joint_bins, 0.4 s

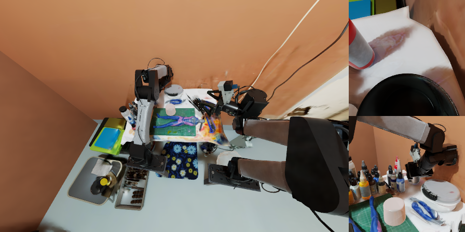R joints -1 76 20 54 -66 0, 288 -62 200, 43 90 -1, 90 -43 -1, 92. L joints -2 146 125 -67 -47 -85, 499 316 42, 5 73 -69, 99 -10 -3, 64. Camera -81 -1 548, 57 17 -80, 17 -98 -9

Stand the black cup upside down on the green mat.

128 128 128 128 128 128 255 127 129 136 120 127 125 163
